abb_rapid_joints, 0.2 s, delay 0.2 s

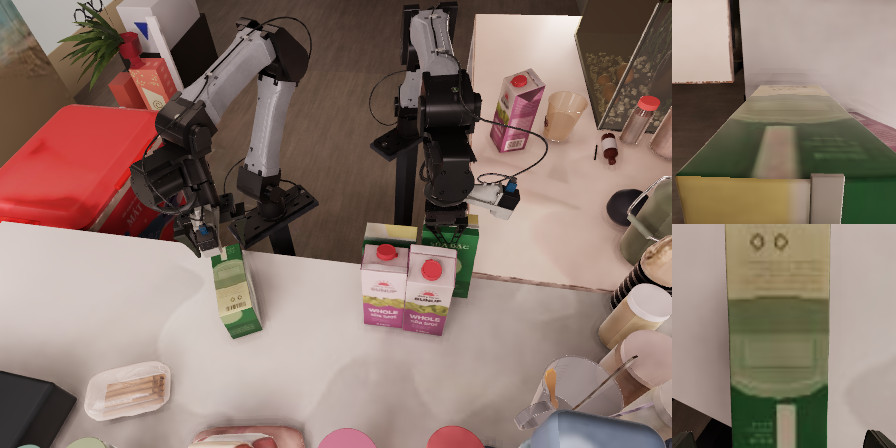R joints -72 58 46 -65 -15 -50, 99 -379 130, 31 -12 -94, -35 -94 0, 86. L joints -38 122 117 -72 -8 -79, 378 -49 159, 27 -2 -96, 64 -75 19, 54. Camera 667 -466 781, -54 34 -77, 61 79 -8
T_ROB_R: MoveAbsJ [-71.7,57.9,45.8,-65.4,-14.9,-49.5], vmax, fine, tool0;
T_ROB_R: g_MoveTo 85.7;
T_ROB_L: MoveAbsJ [-38.5,121.9,117.4,-72.3,-8.3,-78.9], vmax, fine, tool0;
T_ROB_L: g_MoveTo 54.0;

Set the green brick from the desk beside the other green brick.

T_ROB_R: g_MoveTo 85.6;
T_ROB_L: MoveAbsJ [-39.0,123.5,114.8,-70.1,-7.6,-80.2], vmax, fine, tool0;
T_ROB_L: g_MoveTo 12.6;
